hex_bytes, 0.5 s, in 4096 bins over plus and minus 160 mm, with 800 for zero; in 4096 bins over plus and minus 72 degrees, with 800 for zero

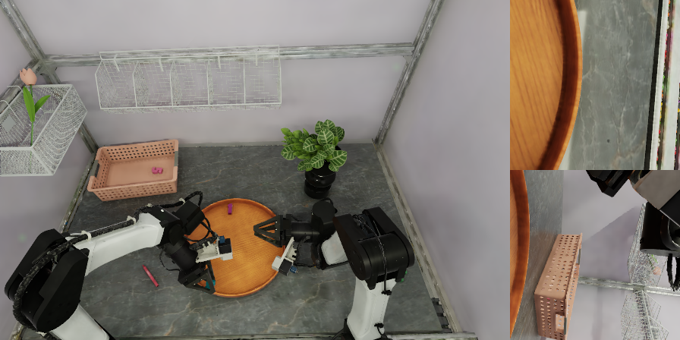R -4 749 409, -100 4 7, -5 -99 -12, 34. L -132 797 280, 52 77 -37, 12 -50 -86, 37. Camera 876, -1 76 64, 100 2 0

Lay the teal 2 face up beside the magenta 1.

8008008008008008009F99FC6EE72879087423CA5B
